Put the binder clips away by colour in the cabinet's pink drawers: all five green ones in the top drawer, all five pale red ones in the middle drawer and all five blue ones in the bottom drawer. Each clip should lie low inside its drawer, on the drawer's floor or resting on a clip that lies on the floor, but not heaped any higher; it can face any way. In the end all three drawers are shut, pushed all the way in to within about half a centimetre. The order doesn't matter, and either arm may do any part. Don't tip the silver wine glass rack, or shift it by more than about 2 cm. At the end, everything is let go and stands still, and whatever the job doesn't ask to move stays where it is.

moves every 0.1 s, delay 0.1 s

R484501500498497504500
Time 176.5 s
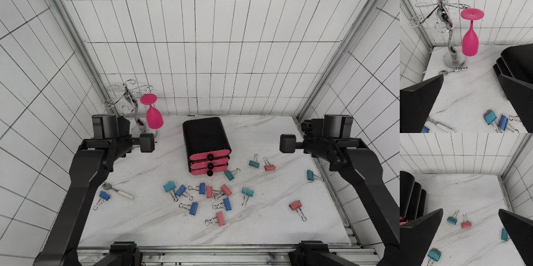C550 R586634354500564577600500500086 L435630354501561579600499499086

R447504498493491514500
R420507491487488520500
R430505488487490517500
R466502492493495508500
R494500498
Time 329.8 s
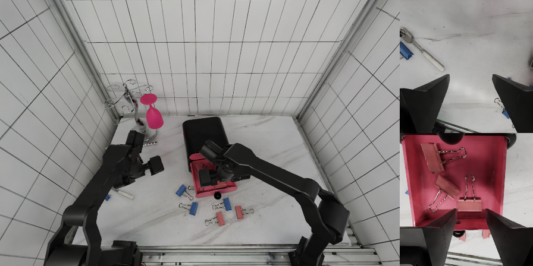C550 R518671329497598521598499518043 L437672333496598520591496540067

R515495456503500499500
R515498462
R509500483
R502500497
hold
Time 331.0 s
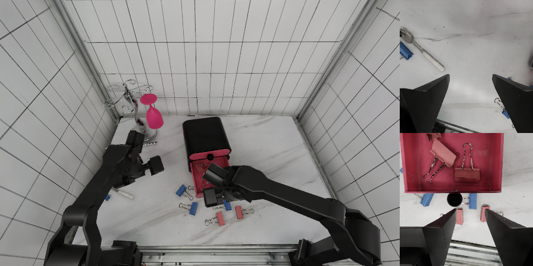C550 R522673312498596527598497519043 L437672333496598520591496540067

R490541461507499502500
R494541460507499503500
R499536464506499504500
R503529472505499503500
R503518482503500502500
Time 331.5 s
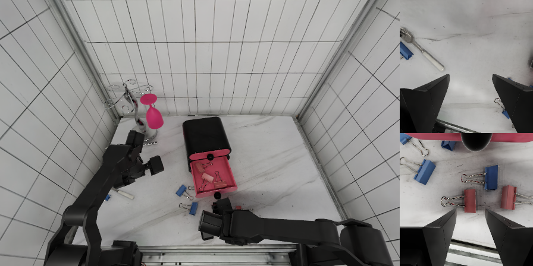C550 R519692294493592538598499521043 L437672333496598520591496540067

R502507493
R502502499
hold
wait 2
R500505503500499500500
R499510505
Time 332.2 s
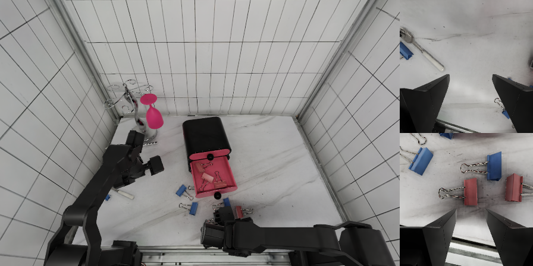C550 R519695291492591540598500521043 L437672333496598520591496540067

R499513506
R499511505500499500500
R499510505
R499509505
R499506503
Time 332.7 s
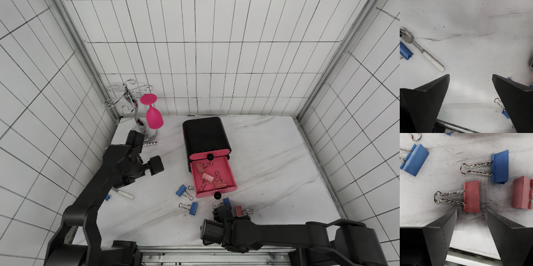C550 R519700294491591540598500522043 L437672333496598520591496540067

R500505502
R500506502
R500505501
R499502501500500500468
R500501500500500500468
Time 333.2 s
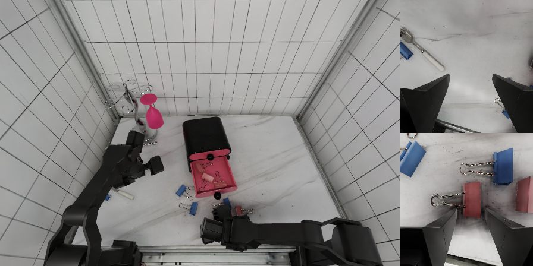C550 R519702295491591540598500522037 L437672333496598520591496540067

R501499500500500500481
R502499500500499500491
R502500500500499500491
R500499500500500500491
R501494500
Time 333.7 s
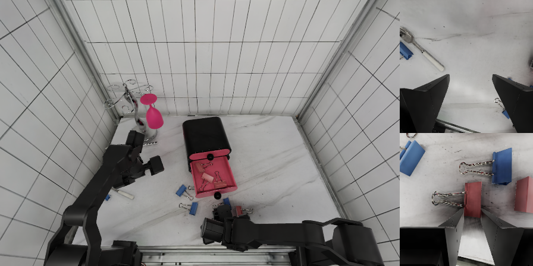C550 R519702295491591540597500523021 L437672333496598520591496540067

R500488500
R500485500
R500484500
R499487500
R500494500
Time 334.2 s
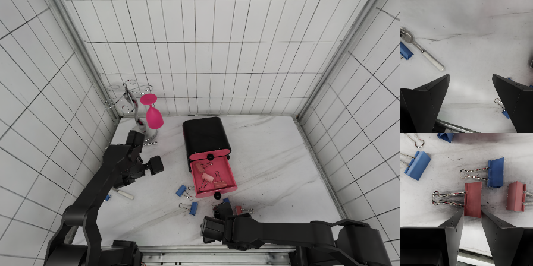C550 R519696295491591540597499523021 L437672333496598520591496540067

hold
hold
hold
R500494502500501501490
R502479506499505501490
R507462510498509502490
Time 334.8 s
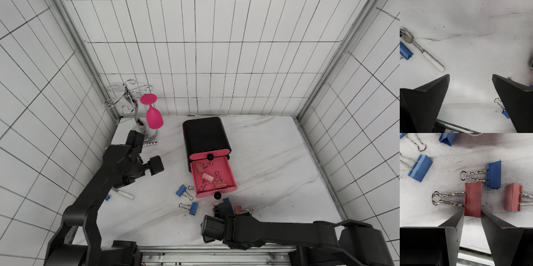C550 R519694296491591540598500522021 L437672333496598520591496540067

R512449512497512503490
R519447511497512503490
R519452508497510503490
R515469504498507502490
R506487501499503501490
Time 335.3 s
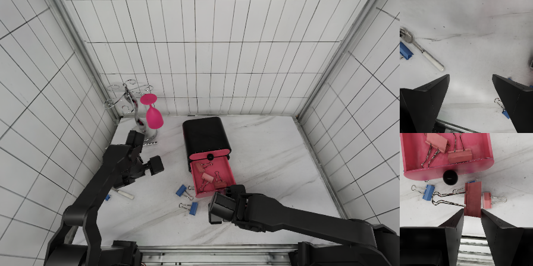C550 R526671301494592538600505504021 L437672333496598520591496540067

R501498500
hold
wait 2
R497499507500501500490
R489497527501503499490
R481496554502505498490
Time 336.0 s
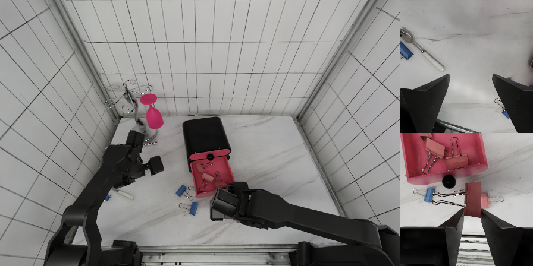C550 R526669303495593538600505501021 L437672333496598520591496540067

R481498575503506497490
R488502584503506497490
R497507576503505497490
R502506551502503498490
R501503521
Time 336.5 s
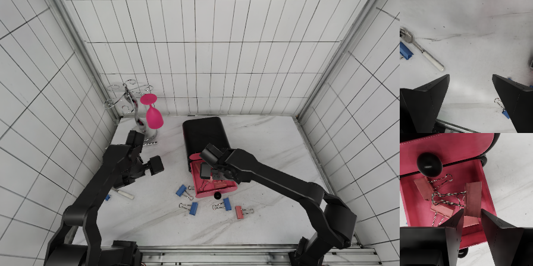C550 R520670337503591541600500492021 L437672333496598520591496540067

R499500504
hold
hold
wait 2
R500506501
R499512500
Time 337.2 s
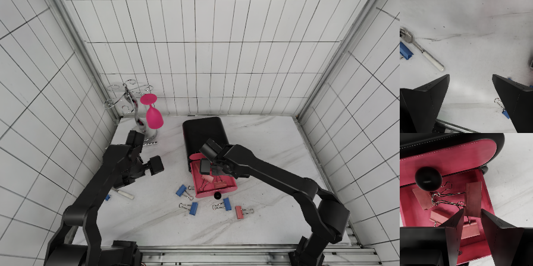C550 R520671340503591541600500492021 L437672333496598520591496540067

R499516500
R499516500
R499515500
R499515500
R499512500
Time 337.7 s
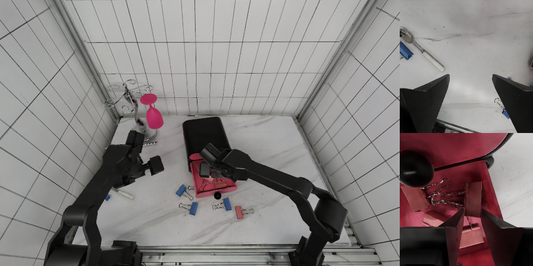C550 R520678341503591541600500492021 L437672333496598520591496540067

R500510500
R500507500
R500504500500501500514
R501502500500501500513
R500500500500500500510
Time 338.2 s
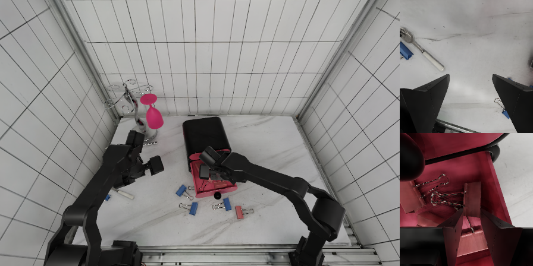C550 R520682341503591541600500491030 L437672333496598520591496540067

hold
R500494499
R501488500
R501485500
R500485500
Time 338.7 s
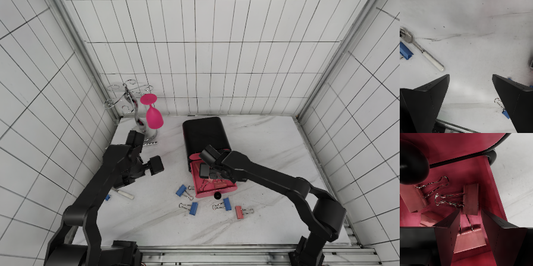C550 R520679341504591541600500491031 L437672333496598520591496540067

R501484499
R500489499
R500489500500500500512
R500488500500500500512
R500492500500500500505
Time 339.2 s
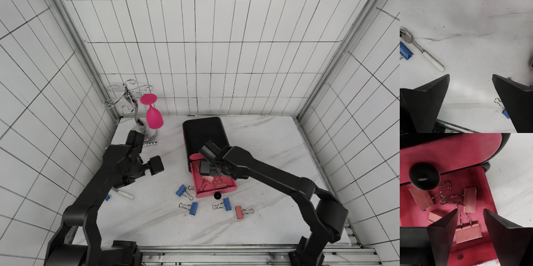C550 R520673340504591541600500491042 L437672333496598520591496540067

R500498499
hold
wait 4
R501499492
R504497469500497500500
R511497445500493499500
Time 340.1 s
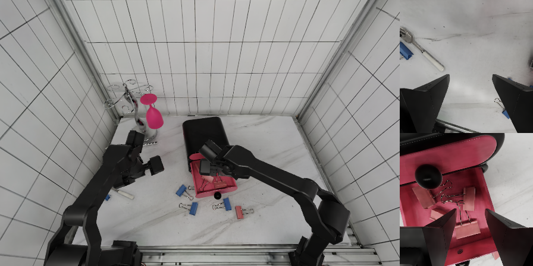C550 R520671338503591541600500491043 L437672333496598520591496540067

R518500434499492499500
R522505440499493499500
R517506461500495500500
R508503484
R502501496
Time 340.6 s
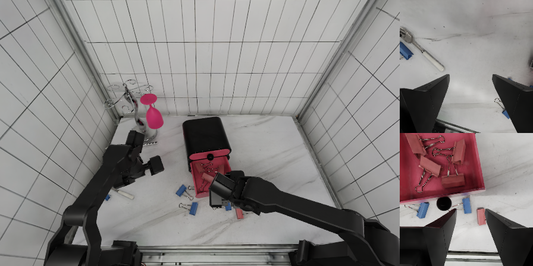C550 R528671313499591541600500502043 L437672333496598520591496540067

hold
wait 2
R502504498
R504512493
R507524485500498500500
R512533479499497500500
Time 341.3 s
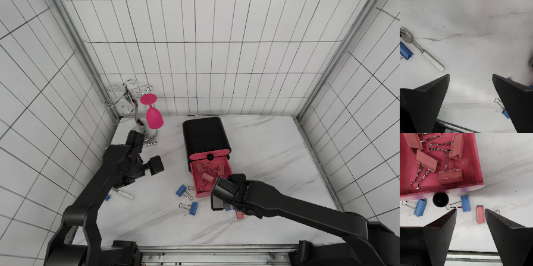C550 R529674310499591541600500503043 L437672333496598520591496540067

R516539477499496499500
R519541476500497499500
R519537478500497500500
R517530482
R512519489500498500500
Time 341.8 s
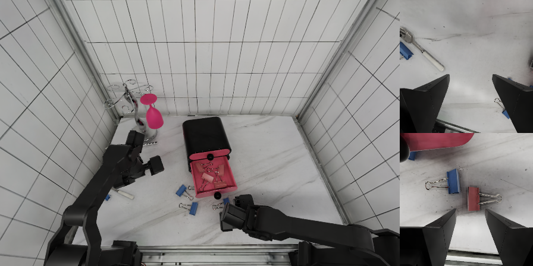C550 R538692299497591541600499508043 L437672333496598520591496540067

R505507495
R501502499
hold
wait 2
R500505503
R500511505
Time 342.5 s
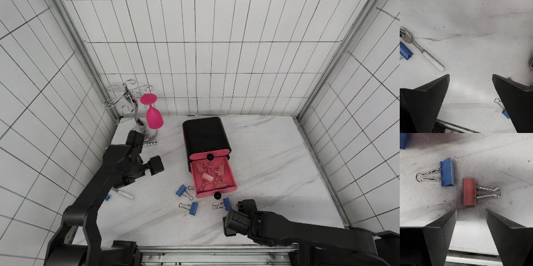C550 R540695298496591541600500509043 L437672333496598520591496540067

R499512506
R499512505
R499510505
R499510504
R500506503
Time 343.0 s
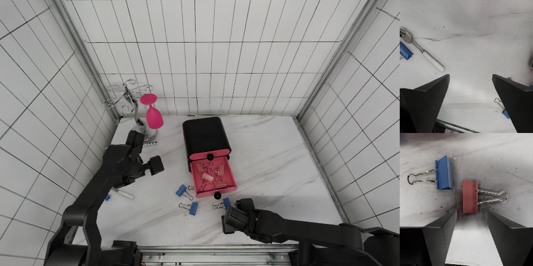C550 R539700300496591541600500509043 L437672333496598520591496540067

R499505502
R500506502
R500505501
R500502501500500500468
R501501500500500500468
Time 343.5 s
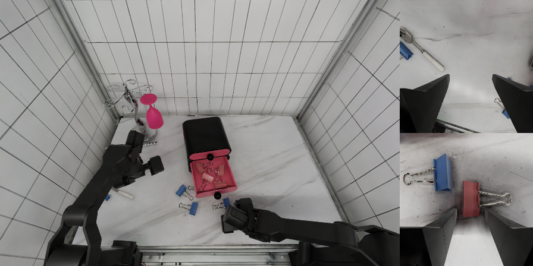C550 R539702301496591541600500510037 L437672333496598520591496540067

R501502500500500500480
R501501499500500499492
R502501499500500499492
R501501500500500499492
R501495500
